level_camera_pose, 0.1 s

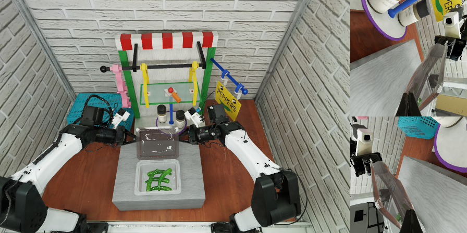R 20 667 418, -89 45 9, 45 83 32, 0. L -152 664 413, 88 46 15, 48 -83 -29, 0. Camera 903, 1 78 62, 100 -1 0
R505667355411545509545583532000 L462666353588546515548417471000

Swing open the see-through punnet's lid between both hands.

R508666355411543512544581538000 L459667352588545516548419468000
